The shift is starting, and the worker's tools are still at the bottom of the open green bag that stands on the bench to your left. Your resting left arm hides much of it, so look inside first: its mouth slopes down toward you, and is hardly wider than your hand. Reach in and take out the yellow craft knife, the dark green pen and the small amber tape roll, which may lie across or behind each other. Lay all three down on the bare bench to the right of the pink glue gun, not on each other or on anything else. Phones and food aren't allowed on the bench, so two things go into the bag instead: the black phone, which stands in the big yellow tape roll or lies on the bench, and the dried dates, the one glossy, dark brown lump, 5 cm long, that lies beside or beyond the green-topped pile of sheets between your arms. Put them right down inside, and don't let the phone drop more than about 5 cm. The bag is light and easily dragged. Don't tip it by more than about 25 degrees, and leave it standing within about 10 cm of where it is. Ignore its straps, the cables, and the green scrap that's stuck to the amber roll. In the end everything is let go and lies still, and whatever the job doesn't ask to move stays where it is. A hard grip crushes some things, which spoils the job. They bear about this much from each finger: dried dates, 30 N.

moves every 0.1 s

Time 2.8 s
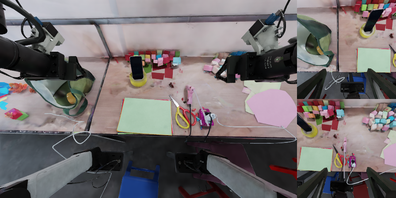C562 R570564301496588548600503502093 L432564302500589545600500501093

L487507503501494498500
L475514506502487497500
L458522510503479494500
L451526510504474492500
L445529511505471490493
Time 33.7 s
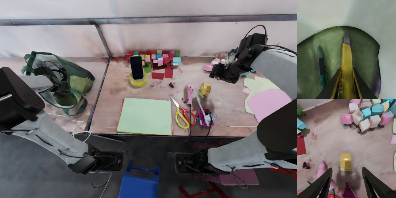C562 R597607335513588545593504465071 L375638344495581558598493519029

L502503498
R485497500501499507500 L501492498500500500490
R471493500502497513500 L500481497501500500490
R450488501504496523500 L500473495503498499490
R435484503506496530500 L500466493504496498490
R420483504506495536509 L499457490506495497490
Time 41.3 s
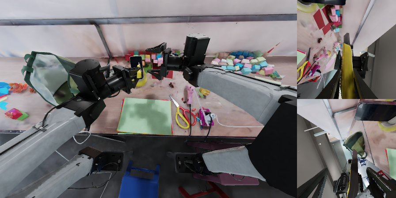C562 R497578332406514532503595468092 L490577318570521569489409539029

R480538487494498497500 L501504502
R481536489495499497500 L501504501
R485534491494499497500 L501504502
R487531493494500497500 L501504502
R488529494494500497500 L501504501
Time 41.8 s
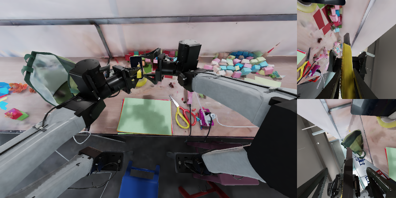C562 R492582329406515531505595469092 L490576318570521569489408539029

R487529493494500497500 L501504501
R488528493494499497500 L501504502
R488528493494499497500 L501504501
R488527493494499497500 L501504501
R489527493494499497500 L501504502
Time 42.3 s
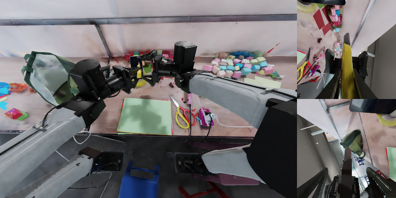C562 R488583328406516531506595469092 L490576318570521569489408539029

R491527494494499497460 L501504502
R494527495494499497460 L501504501
R495526496494499498460 L501504501
R495526495494499498460 L501504502
R495526495494499498460 L501504501
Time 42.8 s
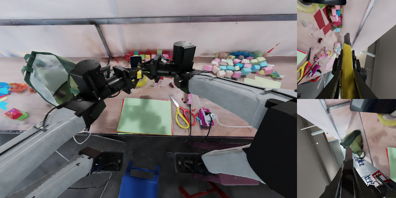C562 R488583328406516532506595469025 L490577318570521568490408539029

R495527495493499497476 L501502502
R495527495494499497477 L501502502
R494527495494499497477 L501502502
R494527495494499497490 L501502502
R495527495494499497490 L501502502
R495527495494499497490 L501501502
R494526494494498497490 L501501502
R494526494495498497490
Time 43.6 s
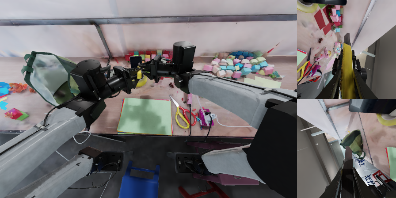C562 R488583328407517532506595468024 L490577318570522568490409539029

R494526494495498498490
R494525495495498498490
R494525495495498497490
R494525495495498497490
R494524495496498498490
R494523495496498498490 L500498501
R494524494496498498490 L500498501
R494523494496498498490 L500498501500500500522
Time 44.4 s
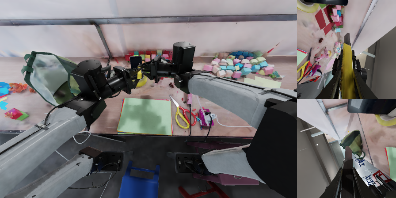C562 R488584328407517532506594467024 L490578318570522568489409540030

R494523494496498498490 L500498501500500500522
R494523494496498498490 L500497500500500500518
R494523494496498498490 L500496500
R494523494496498498490 L500496500
R495520496496498498490 L500496500
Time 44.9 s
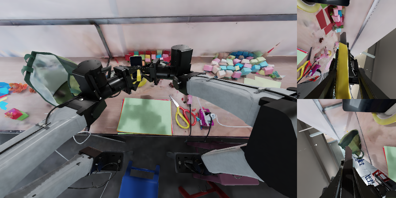C562 R487587328407519531507593465024 L490579319569523568489410542049

R506511497498499498490 L494494495
R514507495499500497490 L488490489503501502500
R532507495500501493490 L474489490506498507500
R548504496503502490490 L462486493510496511500
R565503500508503486490 L447486502515492519500
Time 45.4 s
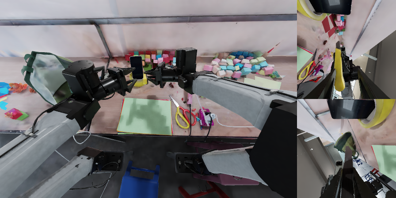C562 R498594326410531531516589456024 L482579317565528571492410543050

R568498501512502484490 L443495506514492526500
R569491502516500482490 L438499511513493534500
R570483507520498481490 L434495514515493539500
R572481510522498479490 L429494512514495544500
R574484511521498477490 L426499509510495547500
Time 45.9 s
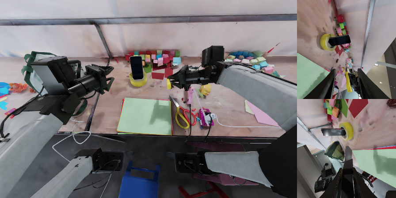C562 R528599323423553535535582454024 L456582321540544581523410537050

R574490510519497475490 L423503502505497548500
R575495510516497474490 L422503496502499549500
R576504508513497474490 L421502489498502549500
R578510505510497474490 L422501484494504548500
R578514502508497473490 L423502477490507547500
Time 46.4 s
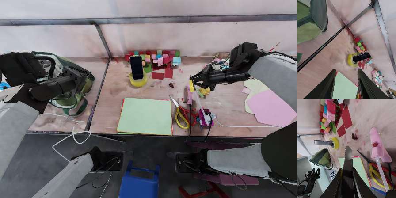C562 R559602324442570541559571462024 L425586317506562578562437546050

R577516501507497472490 L424503473486509546500
R576519498505497472490 L426505472482511542500
R575522495504498472490 L427507473478512539500
R575526494503498472490 L430512483477512533500
R573530491502499472490 L432516491477511528500
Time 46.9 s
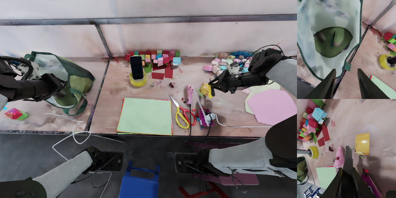C562 R589610324470583547581548466024 L395591309481578559584482551050

R567538485499500473490 L440521504479509521500
R563542480497500475490 L446523512480506516500
R557540480497501477490 L456522521485504511500
R553538480497501479490 L463520525489502509500
R543534481496501482490 L473515521493501507500
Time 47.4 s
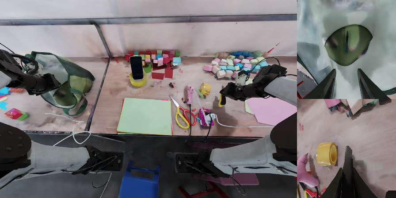C562 R611623320498587549592522466024 L377602316472586543587504549050

R537531482496502485490 L481510518495501506500
R528527485496502489490 L490503511497502504500
R522524486496502492490 L494497506499502504500
R515522489497502495490 L496495502500502503500
R511521491498502497490 L497495502500502502500
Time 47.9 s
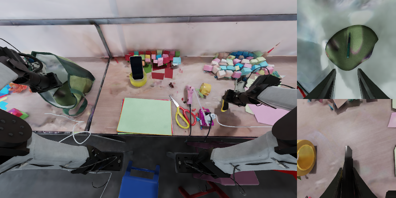C562 R621633317512587547594505466024 L373606320469587539587508549050

R507521492 L498495501500502502500
R505520492 L498495502500502502500
R504517493 L498495501
R504515494 L499496501
R503512493 L499495502
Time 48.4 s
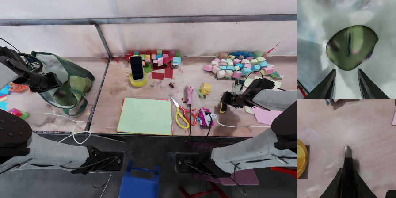C562 R622638317515587548594503466024 L373606320469587539586509550050

R502512492498502503490 L499495502
R501512491497502503490 L499496502
R501512491497502503490 L499496502
R502512491497502503490 L499496502
R502512491497502503490 L499496502
R502512491497502503490 L499496501
R501512491497502503490 L499496501
R502512491497502503490 L499497501
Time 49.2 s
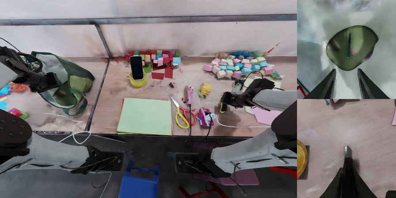C562 R622638317515586548594503466024 L373605321469587539587509549050

R501511492497502502490 L499497501
R501511492497502502490 L499497501
R501511492497502502490 L500498501
R501511492498502502490 L500498500
R501511492498502503490 L500498500
R501511491497502503490
R501511491497502502490 L500498500
R501511492497502502490 L500498500
R501511491497502502490
R501511492497502502490
R501511492497502502490
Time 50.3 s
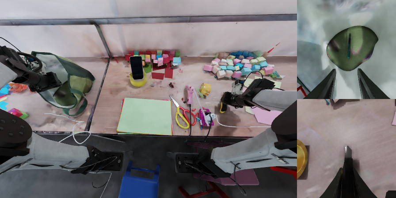C562 R622638317514586548594503466024 L373605321469586540587510548050

R501511492497502502490
R501511492498502503490
R501511492498502503490
R501511492497502502490 L497506505498500500500
R501511492497502502490 L494513511496499500500
R501511492497502502516 L492526516494499499500
R501511492497502502516 L493538516491498498500
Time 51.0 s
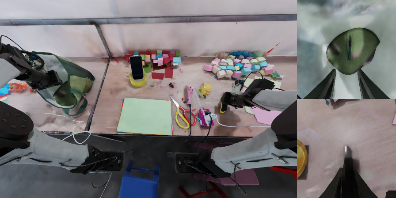C562 R622639316514587548594504466032 L371608325468587538587512547050

R501510492498502502526 L493542515491497498500
R502504494499502501514 L493540514492496499500
R502500494499502501506 L494536512493496500500
R502495494 L495534511494496500500
R501484493 L496532509495496500500
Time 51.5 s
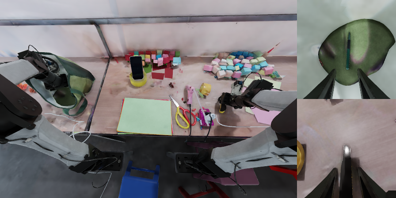C562 R622640316513588547594504466052 L369622331469591528587516546050

R501474492 L496531507496497500500
R503462494 L496528505497497500500
R508453500504502497500 L497525504498497500500
R512452506506501495500 L498519503498497500500
R512455507506501495500 L498517502
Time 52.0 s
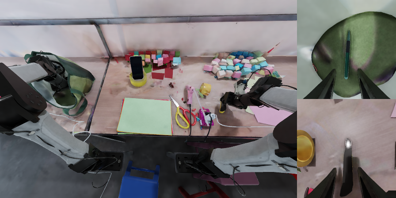C562 R620633312510590542594506465052 L368630333468592524586518547050

R510462504505501496500 L498516502
R509464503505501497500 L498516502
R509466504505502496500 L499515501
R509470505506501496500 L498515500
R508475505506501496500 L498516500
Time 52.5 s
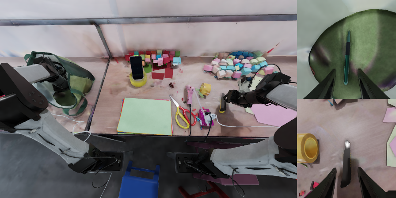C562 R620628311511590542594506465052 L367633334467591524586518547050

R507478505505501497500 L499517500
R507479505505501497500 L499516499499498498500
R507479505505501497500 L499516498499498498500
R507479505505501497500 L499516499
R507479505505501497500 L499514499
